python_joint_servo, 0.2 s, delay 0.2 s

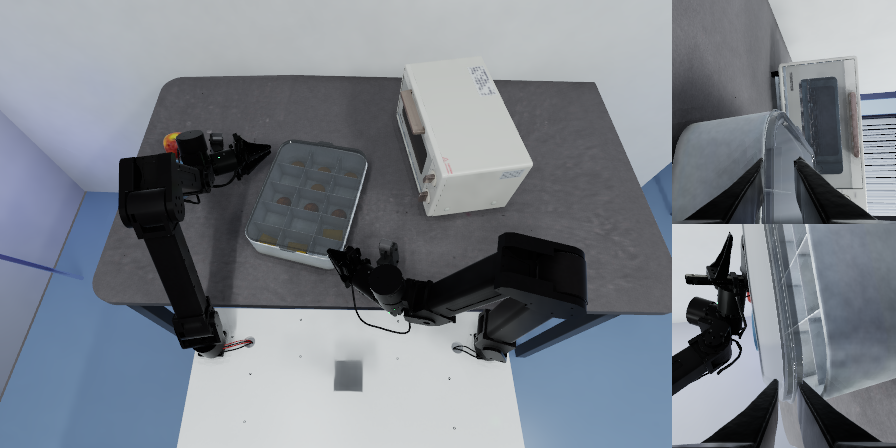R joints 75 89 19 54 27 97, 173 38 98, 65 71 -27, -19 -19 -96, 12. L joints 8 119 61 30 68 -55, 467 211 95, 47 -87 -17, -5 -21 98, 19. Camera -181 10 885, 48 2 -88, 1 -100 -2
right.servo_j([1.312, 1.556, 0.329, 0.939, 0.463, 1.693])
right.gripper.move(0.012)
left.servo_j([0.146, 2.069, 1.072, 0.530, 1.185, -0.962])
left.gripper.move(0.019)

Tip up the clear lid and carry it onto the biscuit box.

right.servo_j([1.310, 1.555, 0.332, 0.918, 0.453, 1.699])
right.gripper.move(0.000)
left.servo_j([0.154, 2.059, 1.075, 0.531, 1.228, -0.983])
left.gripper.move(0.018)
